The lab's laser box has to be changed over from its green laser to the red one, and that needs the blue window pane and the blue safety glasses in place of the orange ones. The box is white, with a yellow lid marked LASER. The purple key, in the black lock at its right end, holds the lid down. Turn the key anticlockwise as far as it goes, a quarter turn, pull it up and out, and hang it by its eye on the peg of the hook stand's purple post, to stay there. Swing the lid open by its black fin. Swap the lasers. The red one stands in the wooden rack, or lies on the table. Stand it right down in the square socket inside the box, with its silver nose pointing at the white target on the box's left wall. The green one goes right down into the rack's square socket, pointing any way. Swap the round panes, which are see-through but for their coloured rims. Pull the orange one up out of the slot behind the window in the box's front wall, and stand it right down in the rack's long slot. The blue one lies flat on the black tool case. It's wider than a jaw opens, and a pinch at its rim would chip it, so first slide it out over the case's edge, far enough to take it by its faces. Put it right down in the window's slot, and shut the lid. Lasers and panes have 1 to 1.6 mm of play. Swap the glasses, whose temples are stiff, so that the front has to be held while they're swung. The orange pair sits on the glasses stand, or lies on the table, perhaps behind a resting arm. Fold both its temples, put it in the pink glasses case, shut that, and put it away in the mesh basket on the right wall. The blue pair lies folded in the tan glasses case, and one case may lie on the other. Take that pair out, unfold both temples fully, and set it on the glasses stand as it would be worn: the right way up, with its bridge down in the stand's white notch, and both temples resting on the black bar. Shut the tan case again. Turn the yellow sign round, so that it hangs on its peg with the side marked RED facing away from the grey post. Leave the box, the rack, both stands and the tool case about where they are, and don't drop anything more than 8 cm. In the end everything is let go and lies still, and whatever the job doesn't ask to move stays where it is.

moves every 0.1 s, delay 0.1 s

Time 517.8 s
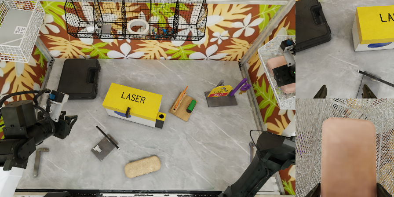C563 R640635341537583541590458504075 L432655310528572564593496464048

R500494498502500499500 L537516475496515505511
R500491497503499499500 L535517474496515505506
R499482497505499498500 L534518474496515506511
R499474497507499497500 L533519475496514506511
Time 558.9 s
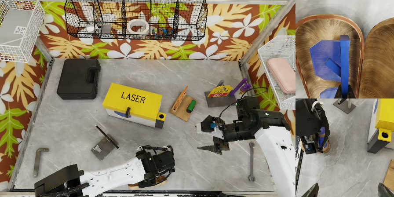C563 R553662297428569509512499599078 L497708263500600492517493402007

R490491503509497506500 L502447513504503495500
R488490503511497507500 L504441516506506490500
R490491503510497506500 L502452512506506491500
R489490503510497507495 L502459513509509488500
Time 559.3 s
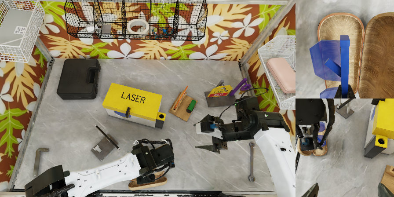C563 R550661298425565512510493599078 L497696267505600495517494402007

R489489504511497508495 L504464514511512485500
R487488504512497509495 L504463517514514481500
R486487505514496509500 L506461519515514478500
R486486505514496509500 L510461521517515476500
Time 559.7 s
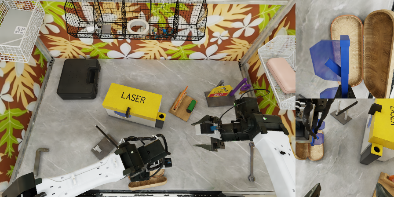C563 R547659299422560515508487599072 L495689270516599500509499400007

R486486506514496509500 L513461521517516475500
R486486506514496510500 L514461520517516475500
R486486506514496510500 L516459519517517474500
R486485506514497510495 L517457519517517473500
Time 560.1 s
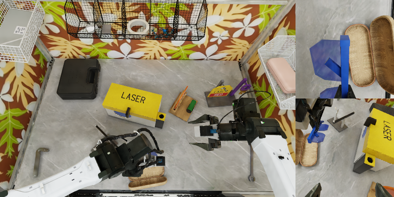C563 R544656301417553518506476597072 L495682276535593509499510401007

R487485506514497510495 L517455518518517472500
R487484506514497510495 L518454518518517472500
R487484506514497510500 L518452517519518472500
R486484506513497510500 L518450517519518472500
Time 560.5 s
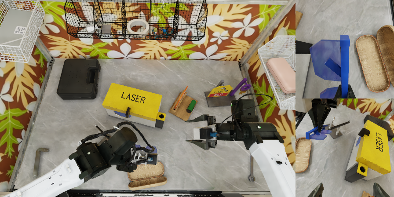C563 R540653302413544521505465593066 L496675282555582514491522403007

R486483506513496510500 L518449516520518471500
R487482507514496510500 L517447515520518471500
R487483507514497510500 L516446514521519470500
R488483506514497509500 L516444513521519470500
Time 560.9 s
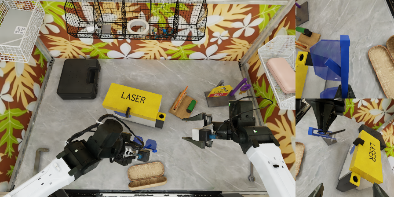C563 R536651304409535522505456590065 L498668288573566515487535407007

R487481506515497509500 L515443512522519470500
R488480507515496510500 L514441511522519470500
R488481506515496510500 L513441510523519470500
R488481506515496510500 L512444509522518472500
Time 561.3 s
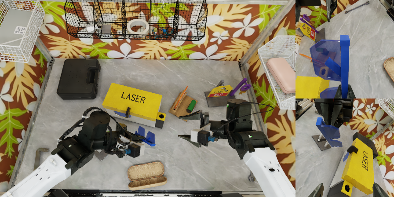C563 R532648306406525523506446584065 L500657294590542512487552415007

R487480506515496509500 L511450507521517474500
R487479506515497509500 L509455505519515478500
R487479506515497509500 L507458503518513480500
R485482505514498508500 L506462501515511484500
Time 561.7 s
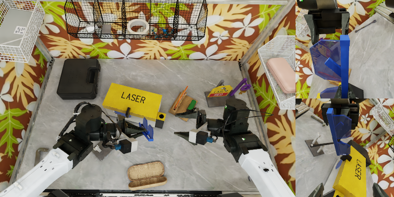C563 R528645307404517522507439579065 L503650297597524506489563423007

R484482506513498507500 L504468500512509487500
R483484507512499506500 L503474499509506491500
R483487509510500506500 L503478498507504493500
R489491508507501504500 L503482498506503495500
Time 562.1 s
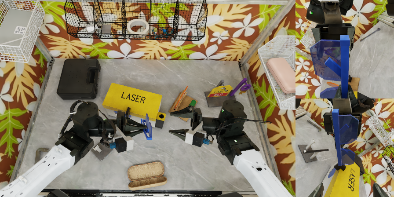C563 R523641307402509518508432573065 L504645298599515501490569428007

R490492508506503503500 L502485499505502496500
R491493508505503502500 L502486499505502497500
R489495507504503501500 L502487500505502497500
R493497508502504501500 L502487500504501497500
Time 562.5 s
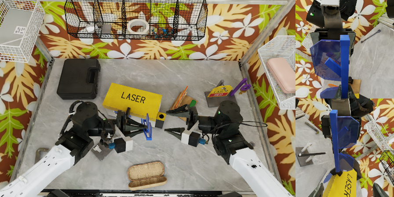C563 R519640308402506517508430571065 L504644298599513500491569429007

R494497508502504501500 L502487500505501497500
R493495508503504501500 L502487500504501497500
R491496508503503501500 L502487500505501497500
R491496508503503501500 L502487500505501497500
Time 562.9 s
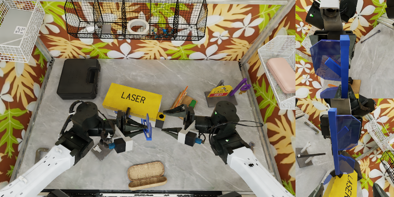C563 R517641308402506517508430571065 L504644297599513500490569429007

R494495508503504501500 L502487500505501497500
R497492508504504501500 L502487500504501497500
R499491507504504502500 L502487500504501497500
R499491507504503502500 L502488500504501497500
